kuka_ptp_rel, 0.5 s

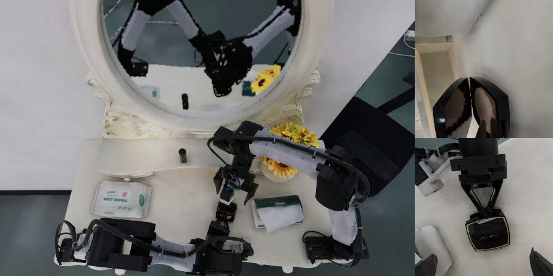R joints 53 121 102 -82 -33 -102, 147 -55 118, -54 19 -82, 44 89 -8, 87. L joints -96 123 63 -2 -56 32, 93 -34 22, 80 -36 -49, -45 18 -87, 3. Camera -91 37 928, 49 -2 -87, -1 -100 1

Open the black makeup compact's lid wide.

R: PTP_REL {A1 1.65, A2 -10.32, A3 0.19, A4 1.38, A5 6.77, A6 14.41}
R: GRIP(87.7)
L: PTP_REL {A1 2.85, A2 -2.77, A3 3.57, A4 -7.36, A5 7.13, A6 0.63}
L: GRIP(24.6)
